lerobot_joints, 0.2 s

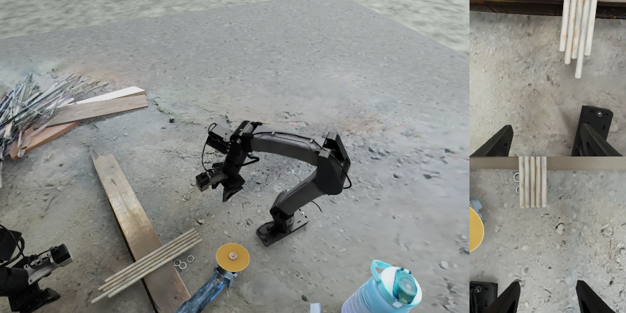R joints 30 67 57 -68 -22 -61, 155 -231 177, -3 43 -90, 100 7 1, 60. L joints -35 54 56 -77 11 45, 122 281 182, 9 -29 -95, -99 -16 -5, 72. Camera -294 -22 902, 58 -34 -74, -51 -86 0
{"right_j1.pos": 30.3, "right_j2.pos": 66.7, "right_j3.pos": 57.2, "right_j4.pos": -67.6, "right_j5.pos": -21.8, "right_j6.pos": -61.5, "right_grip.pos": 66, "left_j1.pos": -35.4, "left_j2.pos": 54.3, "left_j3.pos": 56.0, "left_j4.pos": -77.0, "left_j5.pos": 11.0, "left_j6.pos": 44.9, "left_grip.pos": 78}

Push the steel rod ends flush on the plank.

{"right_j1.pos": 30.3, "right_j2.pos": 66.7, "right_j3.pos": 57.2, "right_j4.pos": -67.6, "right_j5.pos": -21.8, "right_j6.pos": -61.5, "right_grip.pos": 66, "left_j1.pos": -27.1, "left_j2.pos": 51.9, "left_j3.pos": 55.4, "left_j4.pos": -81.2, "left_j5.pos": 17.0, "left_j6.pos": 56.4, "left_grip.pos": 79}
